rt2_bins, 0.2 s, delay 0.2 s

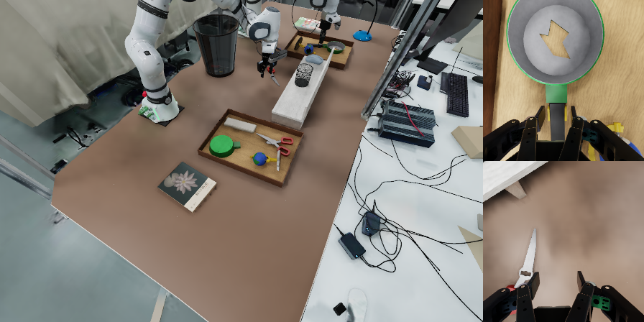R 370 -3 64, -1 0 -100, -42 -91 0, 63. L 537 557 31, 0 0 -100, 25 -97 0, 44. Camera 839 -1129 866, -29 49 -82, 87 49 -1

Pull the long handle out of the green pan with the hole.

0 132 106 129 128 128 140 75 128 128 128 128 128 128 125
